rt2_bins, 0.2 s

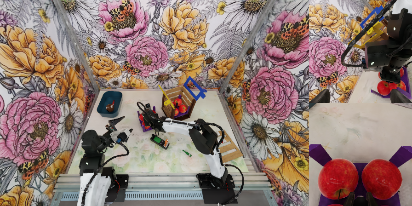R 399 93 81, 74 23 -63, 33 -94 5, 16. L 209 198 295, 73 -69 -4, -48 -46 -75, 77. Camera -138 63 879, 64 -1 -77, 0 -100 1

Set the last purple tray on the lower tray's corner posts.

0 128 127 128 128 128 129 228 128 128 128 128 128 128 42
